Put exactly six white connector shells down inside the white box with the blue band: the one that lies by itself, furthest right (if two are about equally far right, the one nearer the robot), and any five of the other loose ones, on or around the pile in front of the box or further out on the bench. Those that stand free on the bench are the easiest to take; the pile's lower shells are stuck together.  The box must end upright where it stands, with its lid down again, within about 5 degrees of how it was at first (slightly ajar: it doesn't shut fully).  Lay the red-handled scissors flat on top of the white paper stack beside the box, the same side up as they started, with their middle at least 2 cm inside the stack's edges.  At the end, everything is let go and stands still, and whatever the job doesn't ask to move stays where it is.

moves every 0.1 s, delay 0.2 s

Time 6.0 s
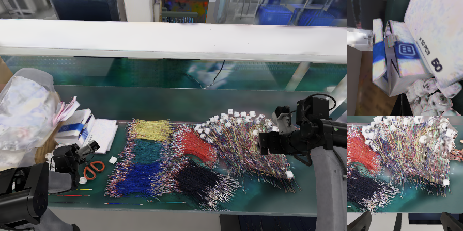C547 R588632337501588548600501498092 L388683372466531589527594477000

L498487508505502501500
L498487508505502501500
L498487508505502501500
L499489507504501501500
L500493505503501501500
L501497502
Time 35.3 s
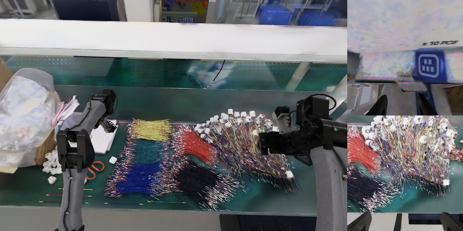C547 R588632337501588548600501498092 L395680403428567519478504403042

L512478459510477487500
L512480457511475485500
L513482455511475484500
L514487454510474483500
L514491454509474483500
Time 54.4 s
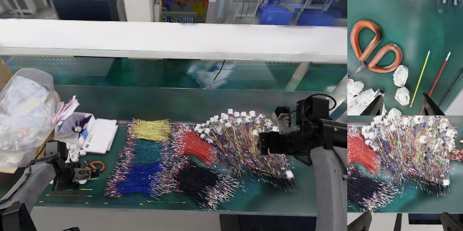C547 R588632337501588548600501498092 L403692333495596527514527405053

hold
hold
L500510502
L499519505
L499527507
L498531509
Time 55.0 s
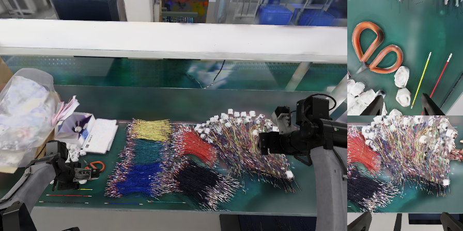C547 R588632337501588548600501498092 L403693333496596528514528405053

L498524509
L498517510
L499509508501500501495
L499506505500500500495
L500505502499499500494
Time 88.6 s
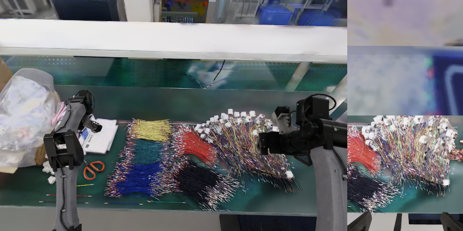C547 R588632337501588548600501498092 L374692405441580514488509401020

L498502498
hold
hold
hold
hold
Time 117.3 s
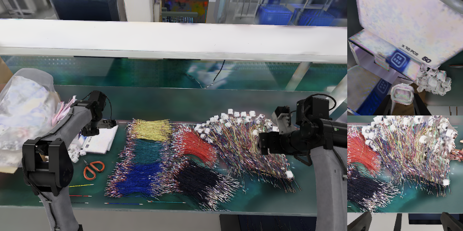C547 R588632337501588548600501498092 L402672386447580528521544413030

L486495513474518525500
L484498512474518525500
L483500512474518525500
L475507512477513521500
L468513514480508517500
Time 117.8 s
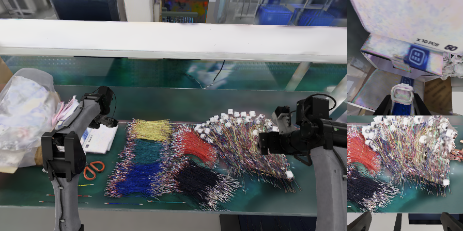C547 R588632337501588548600501498092 L399671396434571526494529405030

L473511507484504512500
L466515503486501510500
L461518500488499508500
L466517499490498507500
L465521498490499504500
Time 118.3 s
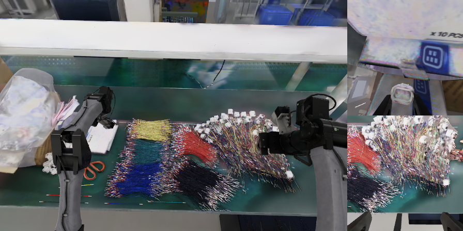C547 R588632337501588548600501498092 L392676404428566523484516403030

L468521498491500502500
L470519499492500500500
L474522498492500496500
L480523498492501493500
L485522497492502492500
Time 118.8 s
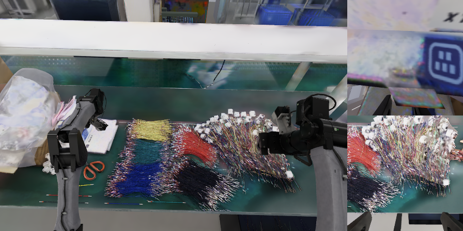C547 R588632337501588548600501498092 L380682404427566518487512402030

L489519496492502493500
L492517496492502494500
L494518494491502493500
L495519492490502492500
L495520489489502491500
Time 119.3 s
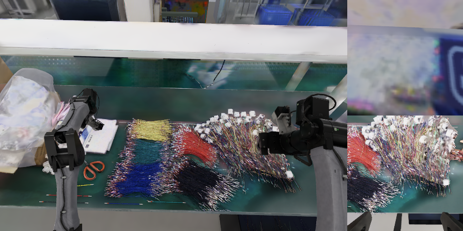C547 R588632337501588548600501498092 L376686406433572518489514402030

L494521487489502491500
L496520485488502492500
L497517485489502495500
L499515486489502497500
L499513486489502498500
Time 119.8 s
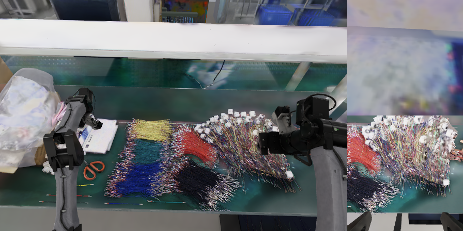C547 R588632337501588548600501498092 L374689407440578519490516402030

L499513486489502499500
L498512487490502499500
L498511487491502499500
L498507490493501499500
L498505493496500500500
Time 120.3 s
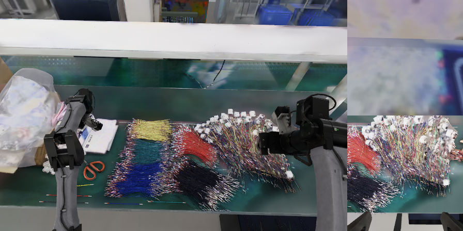C547 R588632337501588548600501498092 L374691406441579516489511401030

L499504496
hold
hold
hold
L500500499500500500514
L500500500500500500510
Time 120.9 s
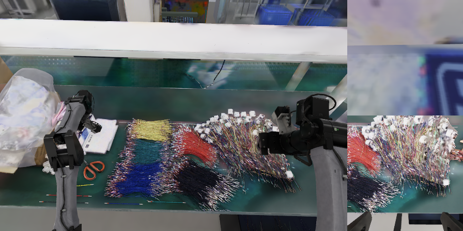C547 R588632337501588548600501498092 L374692404442580513488507401030

hold
L500497501
L500497501
L500497501
L499488502502500507500
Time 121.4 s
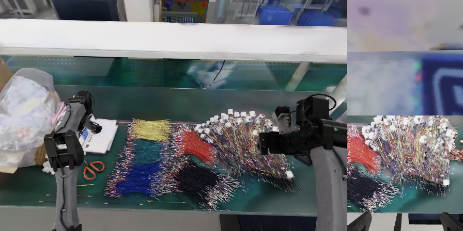C547 R588632337501588548600501498092 L374693404442581512488506401041

L497479502502500513500
L500472503503501516500
L501463502504500519500
L509459501505500518500
L518456501506501518500
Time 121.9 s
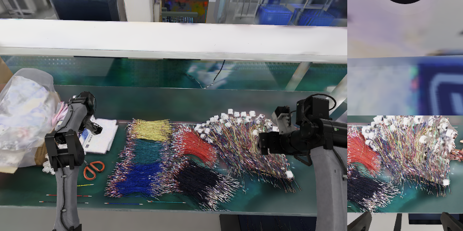C547 R588632337501588548600501498092 L374693403437577511488504401041

L528454500507501514500
L536450502509502510500
L528456502509500507500
L527456495508500504500
L528455490508500503500
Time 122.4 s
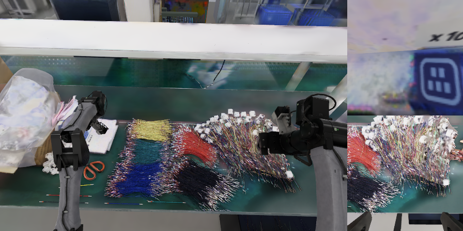C547 R588632337501588548600501498092 L383686404427567515482502402041

L532450488508501502500
L525454486516498502500
L519463487522496501500
L509471488528493500500
L504470498536491500500
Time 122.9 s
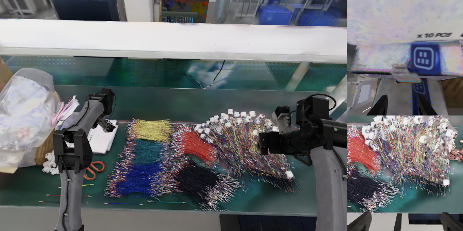C547 R588632337501588548600501498092 L395678400427566520479506402041

L501469503540490500500
L501468505542490499500
L501467505542491499500
L502465505543491499500
L503464505543491499500
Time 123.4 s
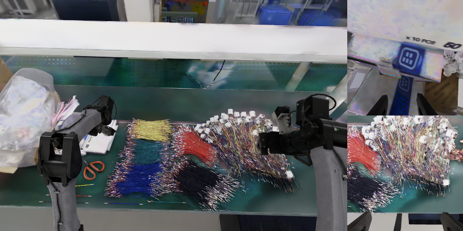C547 R588632337501588548600501498092 L395677392426560529487530406041

L503464506543491498500
L503464505543491498500
L502464503544491498500
L502463502544491498500
L503462502544491497500
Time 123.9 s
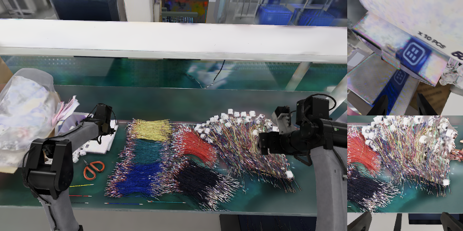C547 R588632337501588548600501498092 L395675388424549542495560420041

L503460502545490497500
L503460500545490497500
L501461498545490496500
L500460497546491496500
L497459497546491496500
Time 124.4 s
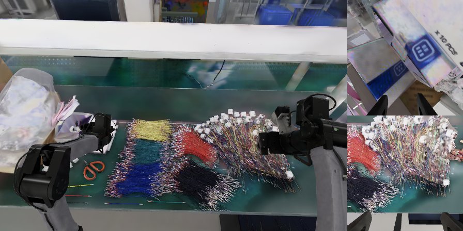C547 R588632337501588548600501498092 L394673385420534550501583444041

L496458496546491496500
L490459499538493496500
L486461501530495496500
L485464502523497497500
L484468501519497497500
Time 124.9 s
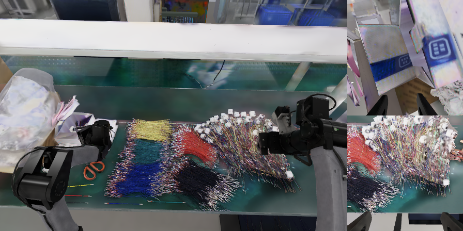C547 R588632337501588548600501498092 L392670382417519552505596473041

L488472501516499498500
L492473502514501498500
L493474503513502498500
L493474503512502498500
L492474503512502499500
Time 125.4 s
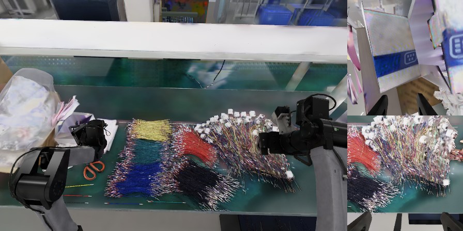C547 R588632337501588548600501498092 L387668381415516550507598481041

L495475503512502499500
L498476503512501499500
L501475504512501499500
L502475504512501499500
L502475504512502499500
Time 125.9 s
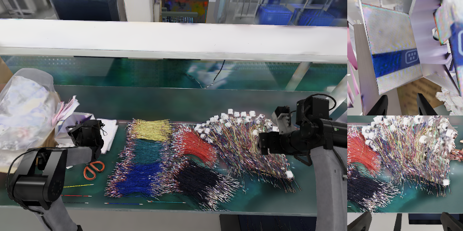C547 R588632337501588548600501498092 L384668381415516551507598481041

L501475504512501499500
L502478503511501499500
L501485502508501499500
L501493502504501499500
L501498501
hold
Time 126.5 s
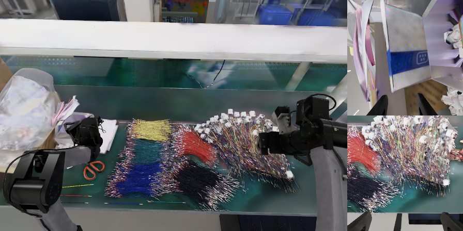C547 R588632337501588548600501498092 L384662382416511552507599491041

hold
L491500501
L482500502500501500500
L478501502
L479503503
L489512503
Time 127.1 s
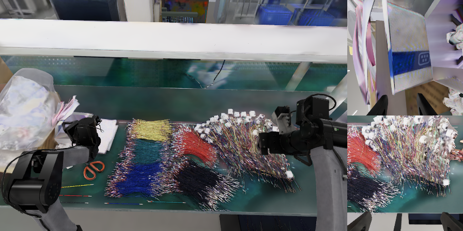C547 R588632337501588548600501498092 L381661382416511553508599492041

L496521504
L499526503497501501500
L499530502496501501500
L499528501495500501500
L498524501495500501500
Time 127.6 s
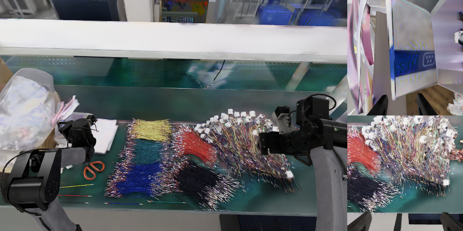C547 R588632337501588548600501498092 L377662382416509554508600496041

L501520501495500501500
L503521500494500501500
L505523500494500501500
L508524500494500501500
L509526499493500501500
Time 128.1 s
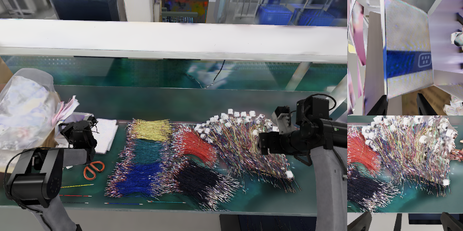C547 R588632337501588548600501498092 L378664382416508554508600497041

L511528499493500500500
L512529498493499500500
L511528498493499500500
L510529497494498500500
L509528496495498500500
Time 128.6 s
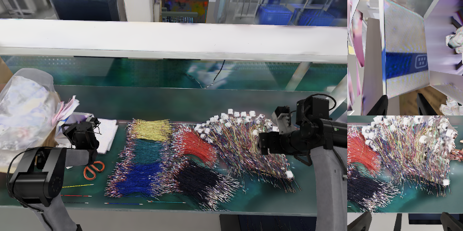C547 R588632337501588548600501498092 L380665383417509555508600496041

L508527496495497501500
L507525495496497501500
L505522496496497500500
L503521495496497500500
L504511496496497500500
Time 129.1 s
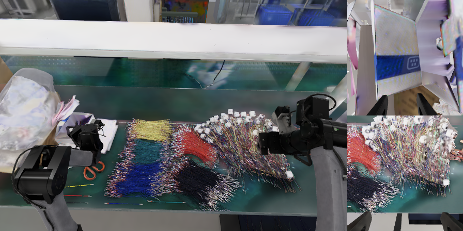C547 R588632337501588548600501498092 L384669383418509556508600494041

L506502496496497500500
L506492496496497501500
L505481496496497501500
L503481497498497501500
L502487499498497500500
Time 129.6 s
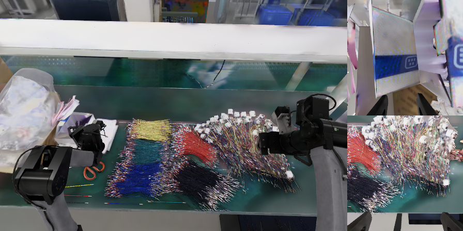C547 R588632337501588548600501498092 L385668382417511555508599493041

L502498500497498500500
L502503500496498500500
L502501500498498501500
hold
hold
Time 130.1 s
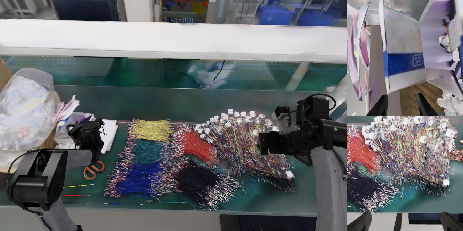C547 R588632337501588548600501498092 L386665381417511555508599492041

hold
hold
L499503500
L500503500
L500503501
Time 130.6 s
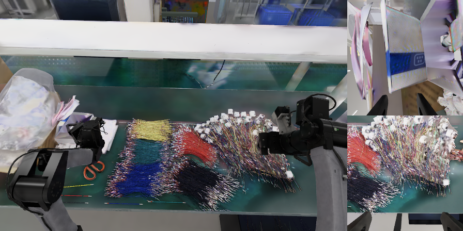C547 R588632337501588548600501498092 L386664381416510553507599492041

L500503501
L500503501
L500503501
L500503501
L500503501
L500503501
L500503501
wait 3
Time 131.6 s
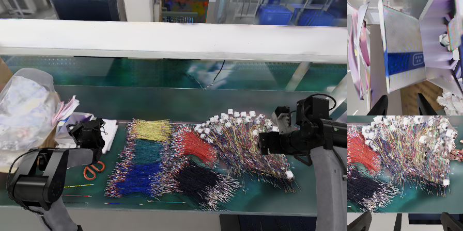C547 R588632337501588548600501498092 L386665381416511553507599492041

hold
L488494501
L476490502
L474492503
L475494503
L487503504
L496510505500503500500
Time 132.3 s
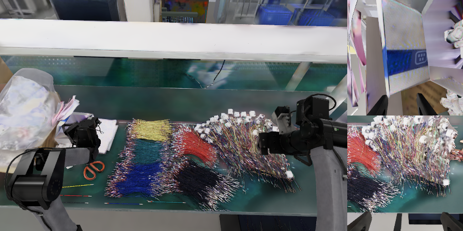C547 R588632337501588548600501498092 L380664381415511551508599492041

L499515504
L499518503499503500500
L500520502497503500500
L500521501495504500500
L503522501493505499500
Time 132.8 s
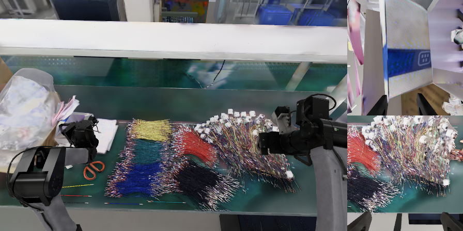C547 R588632337501588548600501498092 L378664382414508551507600497041

L505523500492505499500
L507525500491505499500
L509526499491505499500
L510528498491504499500
L512529498491504499500
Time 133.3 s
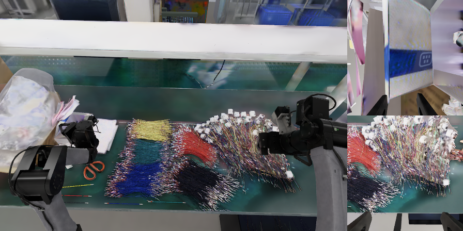C547 R588632337501588548600501498092 L378664382414506550507600500041

L513530497491504499500
L512530497492505499500
L511529497492505499500
L510529497493504499500
L509527497493504499500
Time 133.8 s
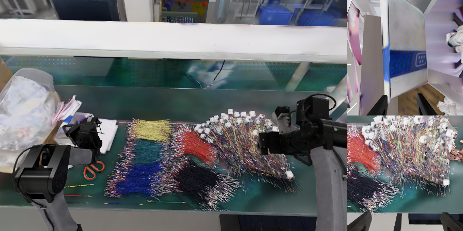C547 R588632337501588548600501498092 L381666382414506550506600498041

L508527497493504498500
L507525497493504498500
L505524497493504498500
L506514497493504499500
L507505496493504499500
